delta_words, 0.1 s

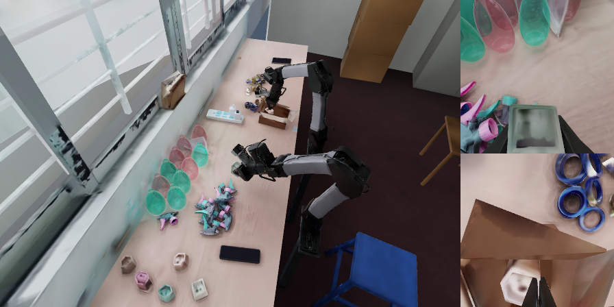R 239 859 1191, -12 99 10, 42 -4 90, 3. L 35 822 683, -61 63 48, 62 0 79, 39. Camera 949, 0 73 69, 100 0 0

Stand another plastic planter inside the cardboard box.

R left 3 down 22 near 12 tipnear 2 tipright 1 close 3 L right 30 down 9 away 66 cw 6 close 17
